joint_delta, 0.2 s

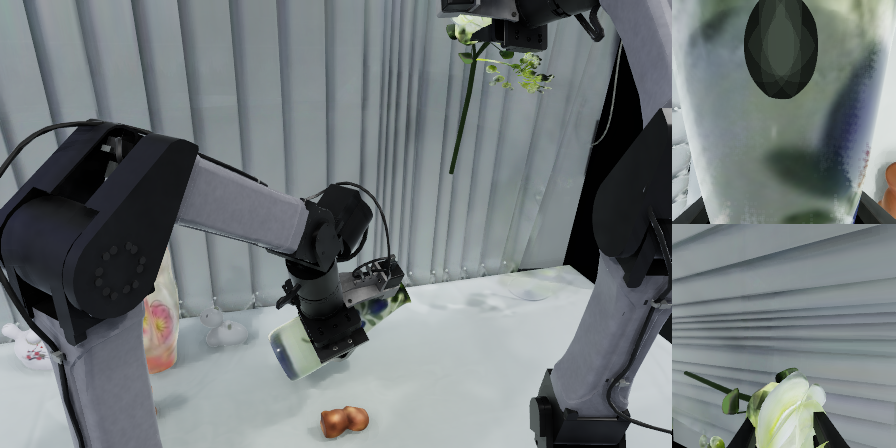R joints -17 77 113 -59 -30 -93, 341 -243 493, 91 25 -33, 35 -7 93, 33. L joints -48 90 58 -30 -9 35, 274 -26 96, 44 -23 -87, -89 -21 -39, 81. Camera -334 133 560, 87 -24 -43, -27 -96 0

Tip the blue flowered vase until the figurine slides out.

R500500500500500500467 L504496511552526493458
